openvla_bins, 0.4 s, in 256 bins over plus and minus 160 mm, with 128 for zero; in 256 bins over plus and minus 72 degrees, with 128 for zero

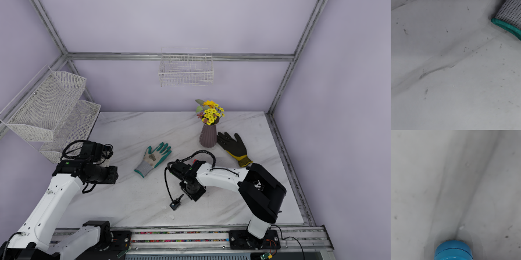R -18 291 832, -8 58 81, -70 -61 37, 17. L -360 199 770, -1 34 94, 100 1 1, 49. Camera 866, 1 -64 -77

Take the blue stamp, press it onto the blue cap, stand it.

138 108 110 128 129 129 0 128 128 128 128 128 128 130
